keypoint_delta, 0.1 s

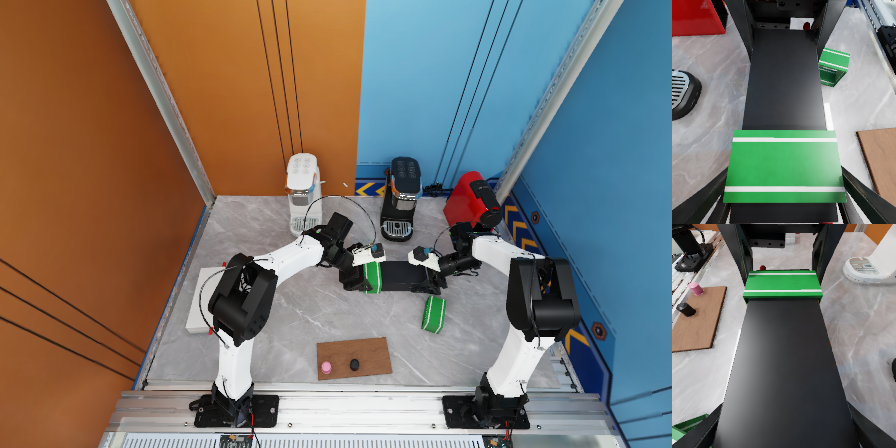R 227 791 457, -79 61 1, 2 0 100, 81. L 91 777 458, 69 72 -2, -2 -1 -100, 88. Camera 877, 0 76 64, 100 0 0

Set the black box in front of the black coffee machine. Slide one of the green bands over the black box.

R499499501497495542496495459 L529499503507493539508492458
